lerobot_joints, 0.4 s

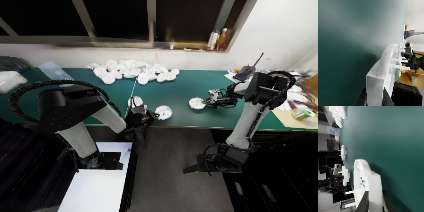R joints -27 135 88 -65 -63 -36, 388 -337 27, 24 87 -42, 8 -45 -89, 19. L joints -48 105 22 56 3 -82, 259 9 33, 56 -70 -44, 19 -41 89, 18. Camera -71 -4 557, 62 1 -78, 2 -100 0
{"right_j1.pos": -26.6, "right_j2.pos": 135.1, "right_j3.pos": 87.7, "right_j4.pos": -64.9, "right_j5.pos": -62.7, "right_j6.pos": -36.3, "right_grip.pos": 20, "left_j1.pos": -47.9, "left_j2.pos": 105.2, "left_j3.pos": 22.5, "left_j4.pos": 56.4, "left_j5.pos": 3.0, "left_j6.pos": -82.0, "left_grip.pos": 19}

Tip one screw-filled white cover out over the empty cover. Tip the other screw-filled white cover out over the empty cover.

{"right_j1.pos": -26.6, "right_j2.pos": 135.1, "right_j3.pos": 87.7, "right_j4.pos": -64.9, "right_j5.pos": -62.7, "right_j6.pos": -36.3, "right_grip.pos": 16, "left_j1.pos": -48.0, "left_j2.pos": 105.9, "left_j3.pos": 22.5, "left_j4.pos": 55.8, "left_j5.pos": 4.6, "left_j6.pos": -82.1, "left_grip.pos": 15}
